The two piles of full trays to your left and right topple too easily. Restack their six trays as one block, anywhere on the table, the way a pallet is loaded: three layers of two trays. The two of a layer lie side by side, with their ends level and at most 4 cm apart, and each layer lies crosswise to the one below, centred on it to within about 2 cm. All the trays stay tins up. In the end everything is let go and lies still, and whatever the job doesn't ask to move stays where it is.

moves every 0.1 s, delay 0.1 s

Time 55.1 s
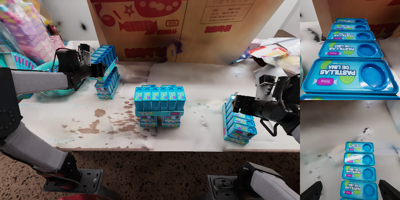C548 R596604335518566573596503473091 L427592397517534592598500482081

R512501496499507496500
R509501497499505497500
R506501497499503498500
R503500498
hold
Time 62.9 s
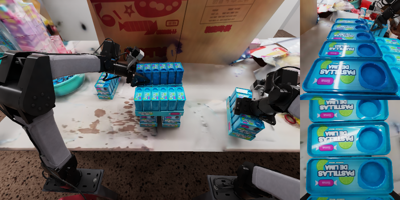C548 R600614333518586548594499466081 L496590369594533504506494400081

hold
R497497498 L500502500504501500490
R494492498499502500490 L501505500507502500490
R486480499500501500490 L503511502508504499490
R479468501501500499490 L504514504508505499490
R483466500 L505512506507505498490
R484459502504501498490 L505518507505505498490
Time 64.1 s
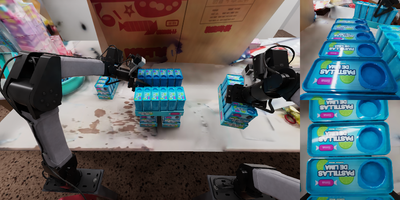C548 R585597338516582555596499473081 L497600370594535501502498400081

R480461499499499497490 L504512503501504498490
R486468500 L504512503501504498490
R487471499499501498490 L504510503500504498490
R486473497497501497490 L504509503501504498490
R480468499497499496490 L504510503500504498490
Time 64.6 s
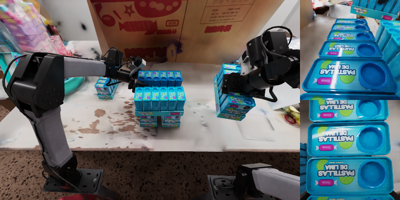C548 R576585340514581557597499478081 L497601371594535501501499400081

R487472499499500497490 L504509503500503498490
R489472498499500496490 L504509503499503498490
R488472496497501496490 L503509503499503498490
R481467498497499495490 L503509503499503498490
R487474498498500496490 L503509503499503498490
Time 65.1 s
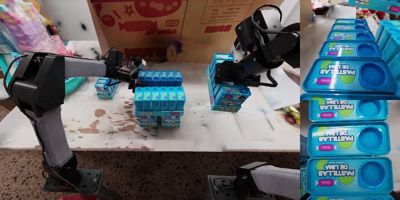C548 R565573343510580559599499484081 L497602371594534500500499400081

R489476498498501496490 L502507503
R488477498497501495490 L501505502
R481473502498500495490 L500504501
R485476501499500496490 L499505501
R485482503500501496490 L499505501
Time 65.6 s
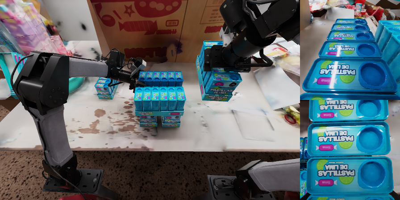C548 R555564346507579561599500489081 L498603371595532497497499400081

R484486505500502495490 L499504501
R477487510500501495490 L499504500
R482489509501501496490 L499504500
R482494510501502496490 L498510500498498503490
R482498511501502496490 L497515500497497505490
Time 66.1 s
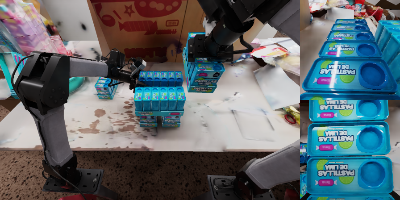C548 R541559350503578562600501494081 L498602371595531497497499400081

R475498516501501496490 L496520500495497506490
R480500514501502496490 L496521500495497506490
R480503513501502496490 L495526499494496508514
R480505512501501496490 L494532499492495509511
R486501511502502496490 L493532499492495510510
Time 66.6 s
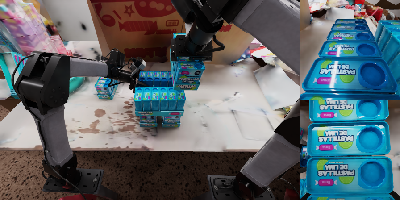C548 R528561356501579562600501497081 L498604371595532497497499400091

R491501509501502496490 L493518500492493509500
R496500507502502496490 L493502501492491508500
R502496504502502496490 L492486503493488507500
R505495502502502495490 L491471504494485507500
R507494502503503496490 L490456505496483506500
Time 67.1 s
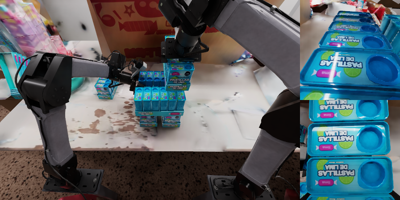C548 R523564358500579561600501498081 L498605372594535500502495400091

R508495501502503496490 L491461503497486505500
R508495501502503495490 L489461504497484504500
R508496501502502495490 L488463504497483504500
R508496500501502496490 L487463504497482504500
R507499499500501496490 L479460509500478501500
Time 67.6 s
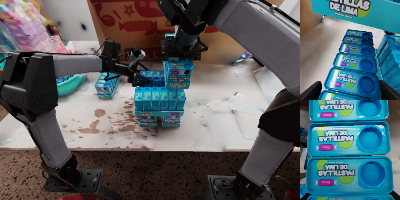C548 R523562359502578563600500497081 L496591373593535510512496401092

R505500498 L471461514501475500500
R503501499 L473473513501478500500
R501502499 L465487517500475499500
L457498521500473498500
L459502520499474498500
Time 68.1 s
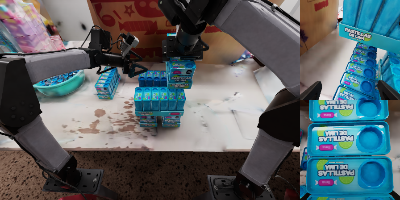C548 R525562359505578563600497496081 L490578376591532528529500404092

L456498523501473498500
L455495523503471497500
L459496519503474498500
L455499520504472497500
L452500521505470497500
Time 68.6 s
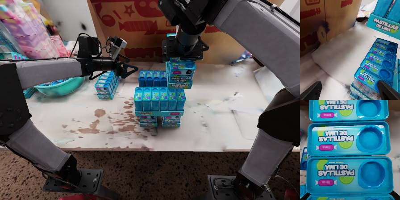C548 R525562359505578562600497496081 L476581383581529550553499415092

L458500517504474497500
L456499518505472496500
L453499519507470496500
L459499514506474496500
L455500516506472496500
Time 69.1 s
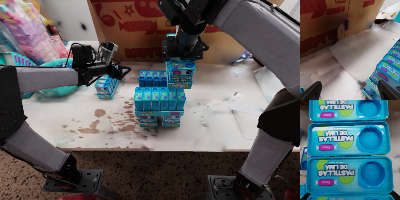C548 R524562359505578562600497496081 L464587388567527569571500430092

L451500516508470496500
L457500513507474496500
L453503513507472496500
L450504514508470495500
L455507511506473496500
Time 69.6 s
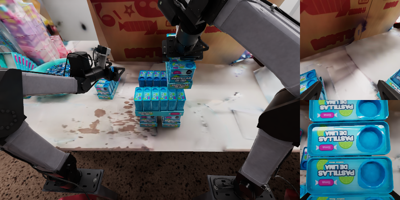C548 R524562359505578562600497496081 L453589392552520583585502447092

L452513511505472496500
L449517512504470495500
L454516509503474495500
L454517507503474496500
L457514505504475496500
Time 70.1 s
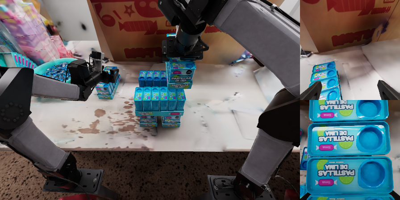C548 R524562359505578562600497496081 L442595396533516593594502466092

L458515503504476496500
L463513501502479496500
L466510500502481496500
L470508499502483497500
L471512498501484497500
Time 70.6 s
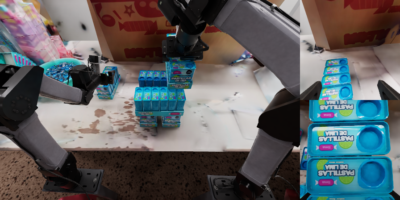C548 R524562359505578562600497496081 L436599398521513597598502478092

L472515497500485497500
L473513496500486497500
L476512495499487497500
L479512495499489497500
L480514495498489497500
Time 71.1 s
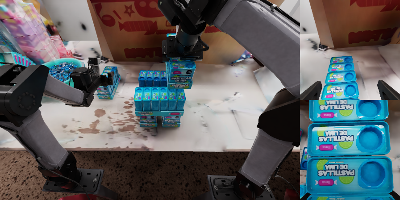C548 R524562359505578562600497496081 L434602398517513598598503483092

L481513494498490497500
L481510494498490497500
L481507494499490497500
L481507494499490497500
L481507494499490497500
L481507494499490497500
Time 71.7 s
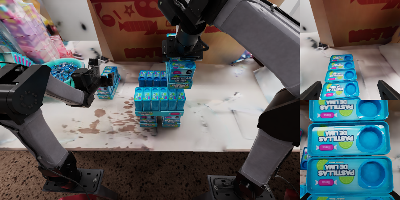C548 R524562359505578562600497496081 L433604398516514598599502484092

L483505496500491498500
L487500498501493498500
L492498499501495499500
L496499500
hold
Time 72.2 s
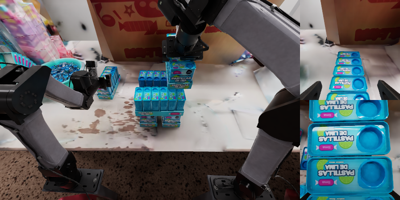C548 R524562359505578562600497496081 L428605397508514599600499492092

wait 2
L502500500
L502500499
L502500499
L502500500
L502499500
L502499500
L502499500
R498504499499500502490 L501503500
R497507497497500503490 L500507500498500501500
R495517495494500503490 L500514500497500501500
R494525492491500503490 L501522500495500501500
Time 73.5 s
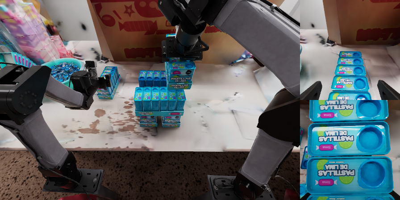C548 R524563358503579561600498497081 L428605397507515599600499493092

R494533490489502502490 L500530500493500501500
R494535489488503502490 L500534500492500501500
R497532491490505502490 L499534499492500501500
R499530492491506501490 L500534499492500501500
R501526493493505500490 L501533498492501501500
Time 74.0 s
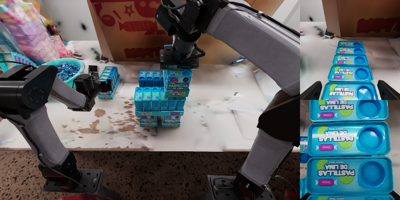C548 R522572355503585552600499496081 L428616397507523597600499493092

R502520495494505500490 L501533498492502501500
R501515496496504500490 L501530498493502501500
R501511497497503500490 L500527498493501501500
R502511497497502499490 L500518499496501501500
R502511497497502499490 L500511500497501501500
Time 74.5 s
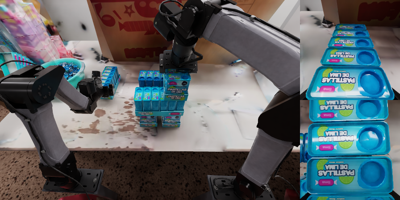C548 R522574355504587550600499494081 L428625396507531595600499493092

R502511497497502499490 L500508500
R502511497497502499490 L500507500
R502515494495501498490 L500507500
R502519492493501497490 L500507500
R503522491491500496514 L500510499497501501470
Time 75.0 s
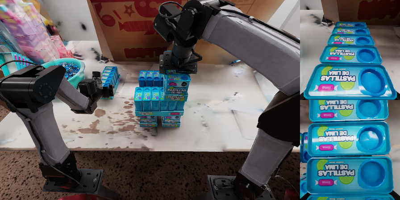C548 R522575355504587550600499493081 L428626396507531595600499493092

R503525489489500495512 L500512498496501501470
R503517491492498495510 L501501497495501501481
R503506493495495495500 L500492496493501500481
R504487498501492495500 L500475498496501500481
R504468503507489495500 L501457501500501500490
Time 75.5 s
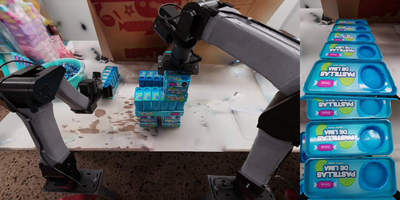C548 R522576355504587549600499494091 L428626395507535593600499493082

R503456505511488496500 L501460503
R504454504512487495500 L501464506505501500490
R504465500508489494500 L501466509507501500490
R505469496507489495500 L501467509508501500490
R506472493505489497500 L501467509508501500490
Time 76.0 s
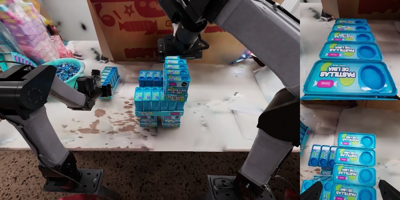C548 R521558359496576564600501505091 L428624394507539592600500493082

R516485482501489496500 L501467509508501500490
R526488473498489498500 L501468509508501500490
R534495464495489499500 L501470509509501499490
R538501464493490499500 L501472510510501499490
R537510465491490498500 L501473510510500499490
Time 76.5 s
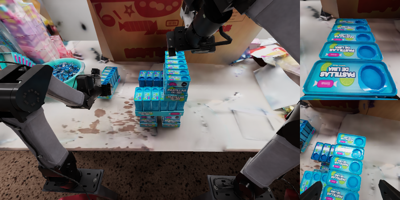C548 R530552351491575566599500513091 L428623394507542591600500492081

R522513474491491498500 L501474509510500499490
R521515474491491498500 L501477508509500499490
R524516470491491498500 L501482507508500499490
R532517465490491497500 L501487505506500499490
R533516462491492498500 L501491503505500500490
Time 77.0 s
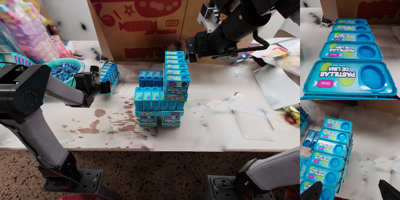C548 R540554344489578562598500518091 L428618395508536593600500492081

R531520461491492499500 L501495502
R527527462489492498500 L500498501
R520534465489493498500
R513537468489493498500 L500504499
R508538471489493499500 L500505499
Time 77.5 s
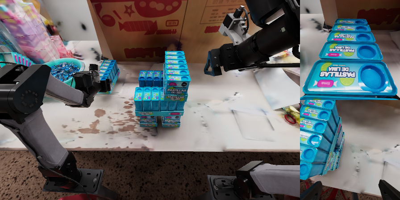C548 R553560333490581558598499519091 L428615396508532594600500492081

R504526480492494500500 L500505499
R501521484494495500500 L500505499
R500519485494495500500 L500505499
R500521484494495500500 L500505499
R500519485494496500500 L500505499
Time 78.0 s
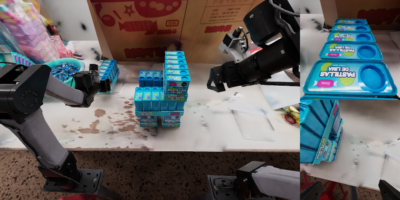C548 R556569328490584553598498521091 L428615396508532594600500492081

R500517486494496500500 L500505499
R499514488494496500500 L500505499
R499514488494496500500 L500504499
R500515487494496500500 L500504499
R501516486494496500500 L500504499
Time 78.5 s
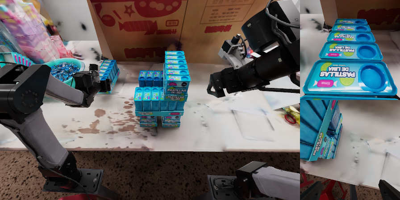C548 R556572326491585552598497522091 L428615396508532594600500492081

R500513487494496500500 L500504499
R500510489495496501500 L500504499
R499509490495497501500 L500504499
R499509490495497501500 L500504499
R499509490494497500500 L499504499
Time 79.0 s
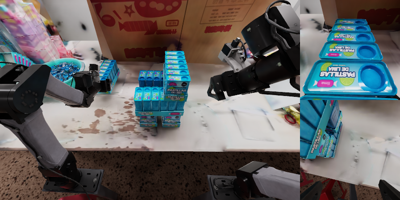C548 R557573326491585552598497522091 L428615396508532594600500492081

R499509490494497500500 L499504499
R500508490495497500500 L499504499
R501508491495498500500 L500504499
R501506492496498499500 L500504499
R501503494497499499500 L500504499
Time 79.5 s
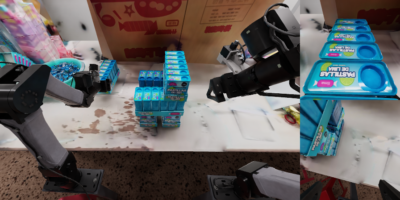C548 R556575324489586550597499524091 L428615396508532594600500492081

R501502495 L500504499
R501501497 L500504499
L500503499
L500503499
L500502499
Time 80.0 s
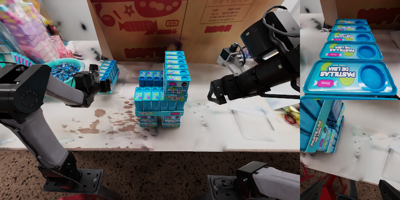C548 R556576323489587547597499525091 L428616396508532594600500492081

L500502499
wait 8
L500499496499498500490
L501496494498496499490
L507485487498493500490
L513470482500492500490
L522449475502491500490
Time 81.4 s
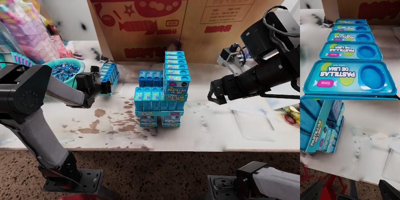C548 R557576323489587547597499525091 L429619394505537593600501494081

L525433473506491500490
L524427471506489500490
L522432469505488501490
L519437467502488501490
L517436468502487502490
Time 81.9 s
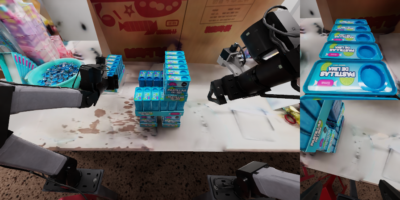C548 R557576323489587547597499525091 L445598382502534594600504496081

L516430466503487501490
L515426465505486501490
L516428462506486500490
L516431459506485500490
L514446462505486499490
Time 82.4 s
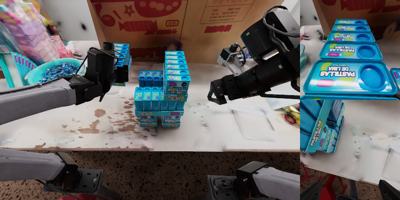C548 R557576323489587547597499525091 L463575368498530595600507500081

L510459466504486499490
L506469470504486500490
L498478479503486501490
L504485482503488502490
L511491482502490502490
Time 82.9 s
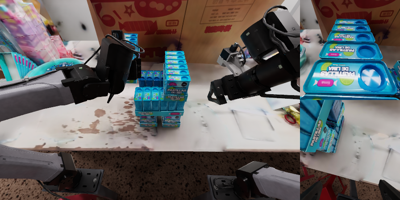C548 R557576323489587547597499525091 L474565358497526596600504502081

L516493480503491502490
L513492482503492502490
L506491486503492502490
L500490490503491502490
L499490491503491503490
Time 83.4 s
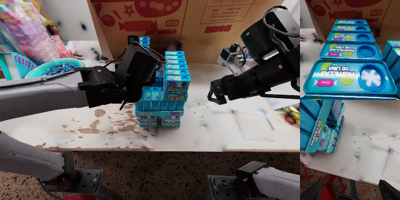C548 R557576323489587547597499525091 L487566352499526596600502501081

L498491491503492504490
L497492492503493504490
L492492494503492505490
L490491496503492505490
L490490496503492505490
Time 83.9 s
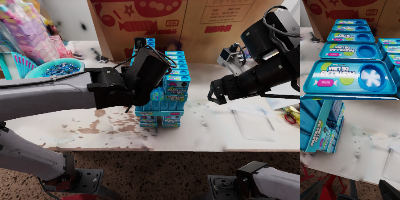C548 R557576323489587547597499525091 L492567349500527596600501499081

L492490496503493505490
L493490496503493505490
L492491496503493505490
L488490497503493505490
L486490498503492506490
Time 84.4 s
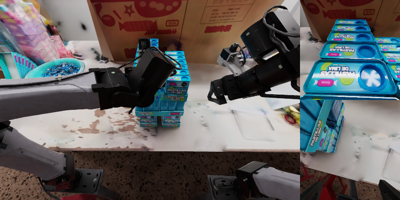C548 R557576323489587547597499525091 L495567348502527596600500498081

L484489499503492506490
L484489499503492506490
L484490499503492505490
L484490499503492506490
L485491499503492505490
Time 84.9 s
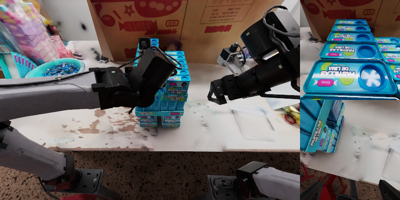C548 R557576323489587547597499525091 L494565348501526596600500499081

L486495499503493505490
L489500499502495505490
L492503499501497505490
L496503499500499504490
L498503499
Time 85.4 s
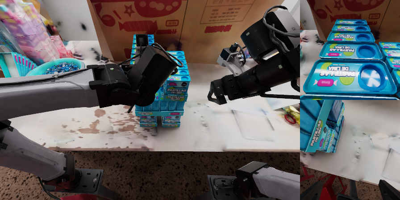C548 R557576323489587547597499525091 L491563348495523597600503505081

L499503500
L500503500
L500503500
L500503500
L500503500
L500503500
L500503500
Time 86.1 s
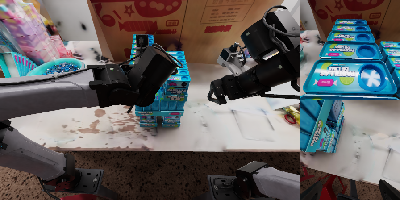C548 R557576323489587547597499525091 L491564348494524597600505505081

hold
hold
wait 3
L503503500499501495490
L505507499498502492490
L509515497496504492490
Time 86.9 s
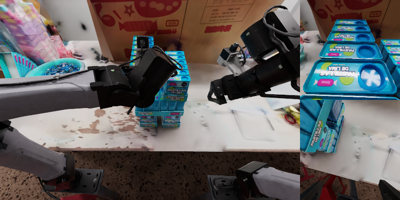C548 R556575323489587547597499525091 L491565348494524597600506504081

L512520496494506492490
L513522495493507493490
L514523494493507493490
L511519495495504494490
L508516496496502494490
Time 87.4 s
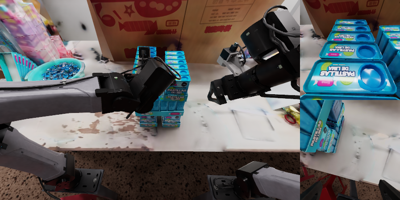C548 R556575323489587547597499525091 L493575346500532595600505498081

L505511498498501495490
L503510499498500496490
L504507499499500496490
L503505499499501497490
L503505499
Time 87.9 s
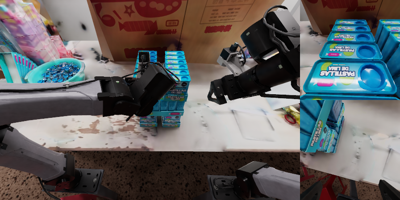C548 R556575323489587548597499525091 L493577346501533595600502499081

L503505499
L503504499
L503504499
L503512497496502502490
L503520496494503504490
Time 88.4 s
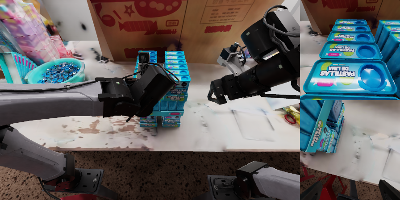C548 R556575323489587548597499525091 L493577346501532595600501499081

L503525495492504506514
L503529494491505509511
L503518496493505509510
L502507498496504510500
L502484500500503509500
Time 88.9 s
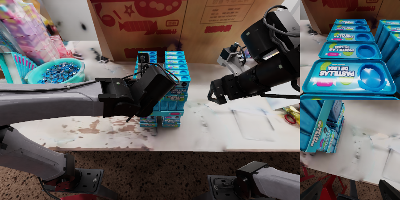C548 R556575323489587548597499525091 L493577346501532595600500499091

L501462503504501508500
L503448504506501507500
L502448503506502508500
L496464499502505509500
L492477495498508509500
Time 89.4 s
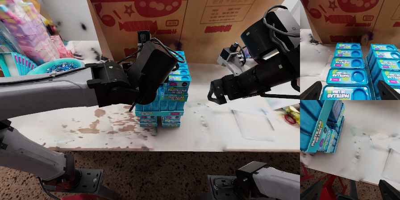C548 R556575323489587548597499525091 L495560348502523597600498499091

L478492489495511509500
L469500483492514508500
L468511482490515509500
L467521483489515511500
L469529484488515513500
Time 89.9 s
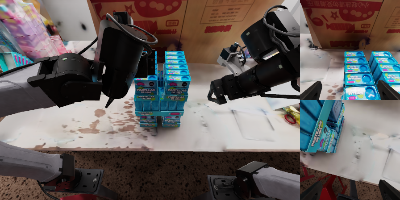C548 R556575323489587548597499525091 L483549342511521597599495489091

L468534482488516514500
L478530485489514512500
L478532483489515510500
L478538482489515510500
L474543480489515510500
